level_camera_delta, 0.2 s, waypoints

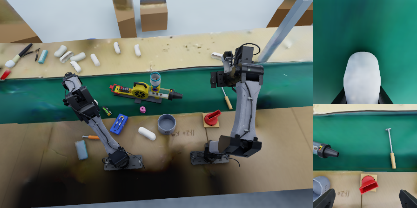R 291 671 489, -4 86 50, 100 1 5, 92. L -451 981 542, 0 100 -2, -30 2 95, 35. Camera 982, -2 88 48, 100 2 0

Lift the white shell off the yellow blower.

L497504503502499499513
